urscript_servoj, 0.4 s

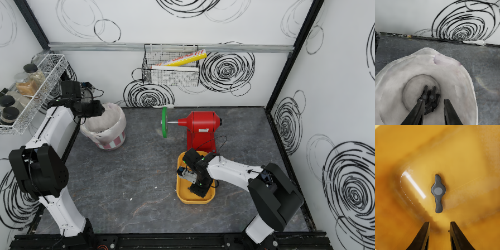R joints 41 91 53 -47 -2 -18, 202 -119 53, 3 7 -100, 86 -51 -1, 27. L joints 8 108 100 -40 12 -1, 513 336 229, 67 -13 -73, 1 -98 18, 26. Camera -133 -55 883, 64 -1 -76, -1 -100 1
servoj([0.7091, 1.5893, 0.9228, -0.8274, -0.0387, -0.3065]) # right
rq_move(179) # right
servoj([0.1319, 1.8935, 1.7495, -0.6944, 0.2062, -0.0202]) # left
rq_move(182) # left

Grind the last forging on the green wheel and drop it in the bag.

servoj([0.7249, 1.6569, 0.9052, -0.7589, -0.0177, -0.2922]) # right
rq_move(177) # right
rq_move(178) # left
